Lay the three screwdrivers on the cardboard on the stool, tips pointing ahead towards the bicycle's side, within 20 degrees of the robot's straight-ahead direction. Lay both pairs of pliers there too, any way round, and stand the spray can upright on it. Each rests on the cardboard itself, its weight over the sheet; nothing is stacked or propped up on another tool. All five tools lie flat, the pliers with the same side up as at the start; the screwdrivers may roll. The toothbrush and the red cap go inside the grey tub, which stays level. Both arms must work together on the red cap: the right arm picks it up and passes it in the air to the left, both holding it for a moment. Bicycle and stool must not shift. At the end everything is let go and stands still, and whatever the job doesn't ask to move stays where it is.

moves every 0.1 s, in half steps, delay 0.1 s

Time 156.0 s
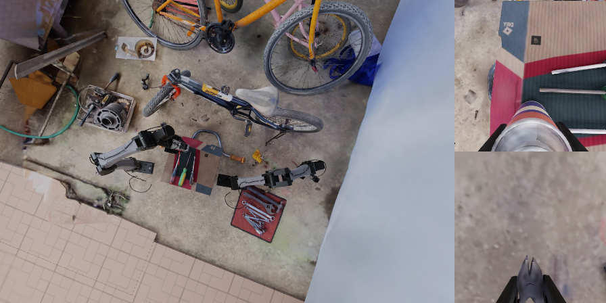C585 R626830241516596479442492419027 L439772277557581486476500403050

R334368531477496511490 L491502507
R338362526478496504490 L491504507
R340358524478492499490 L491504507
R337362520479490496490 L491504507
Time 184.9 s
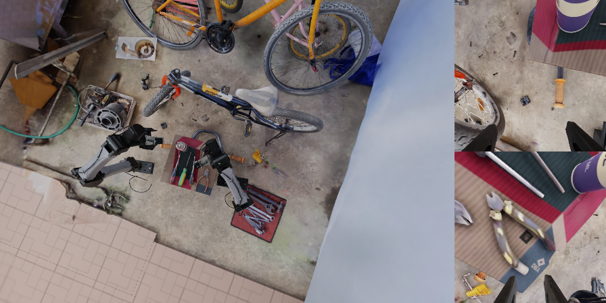C585 R476771268467593516465472589030 L401767291542587525497529404072

R509476583519574512500
R509478576517566512500
R509480565517552510500
R509482557517544510500
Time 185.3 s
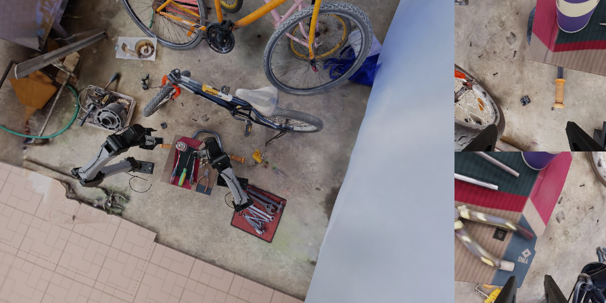C585 R477769275469591528494469595030 L401767291542587525497529404072

R507484547517530506500
R507486542516522502500
R506484538516514502500
R506484534516510500500
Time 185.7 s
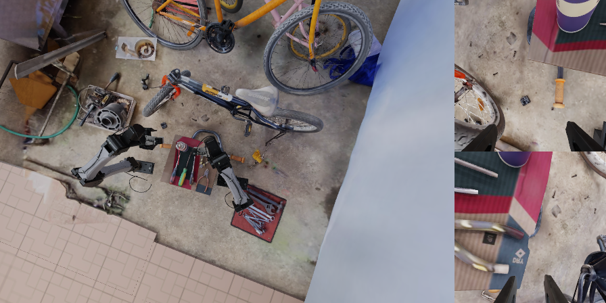C585 R477769277471590531504469595030 L401767291542587525497529404072

R506486532516508500500
R506486532516508500500
R505486528514506500500
R504490520510506501500
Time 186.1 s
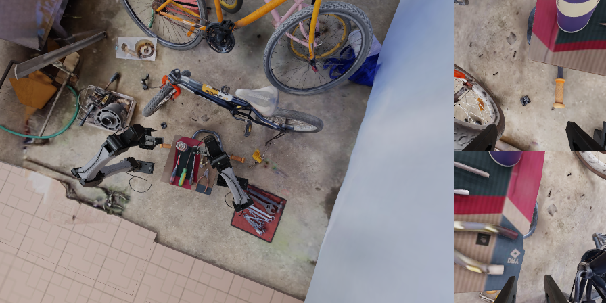C585 R477768280471589535506465593030 L401767291542587525497529404072

R503492512506504501500
R503496506
hold
hold
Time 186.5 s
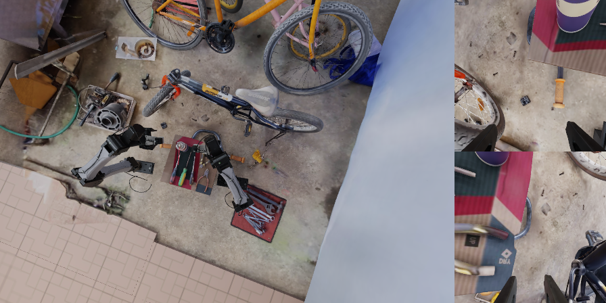C585 R478767282472588538508462592030 L401767291542587525497529404072

R500498496
R500500496
hold
hold
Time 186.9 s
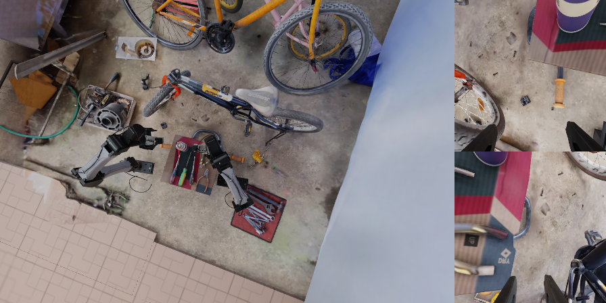C585 R478767282472588539508462592030 L401767291542587525497529404072

hold
hold
hold
hold
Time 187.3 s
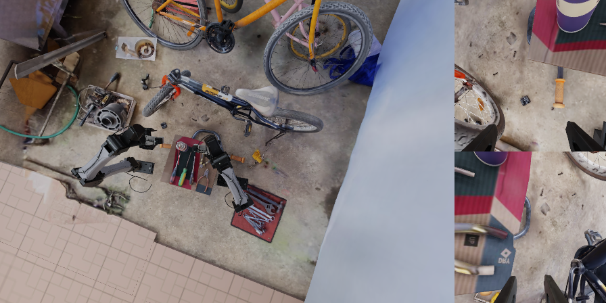C585 R478767282472588539508462592030 L401767291542587525497529404072

hold
hold
hold
hold
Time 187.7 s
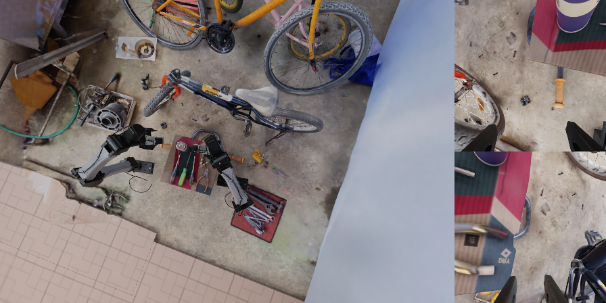C585 R478767282472588539508462592030 L401767291542587525497529404072

done
